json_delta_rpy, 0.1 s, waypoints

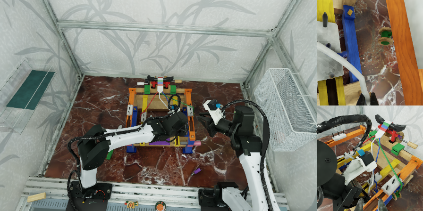R 265 -177 297, 59 72 -37, 77 -64 0, 16. L 294 -123 141, 53 -48 -70, -11 -86 50, 5. Camera -155 -23 967, 57 3 -82, 6 -100 0

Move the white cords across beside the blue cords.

{"right": {"position": {"x": -0.1, "y": 0.3, "z": 0.2}, "rotation": {"roll": -0.5, "pitch": -0.2, "yaw": 0.4}, "grip": 0.17}, "left": {"position": {"x": -0.3, "y": 0.8, "z": -0.5}, "rotation": {"roll": 0.2, "pitch": 0.3, "yaw": 0.0}, "grip": 0.17}}
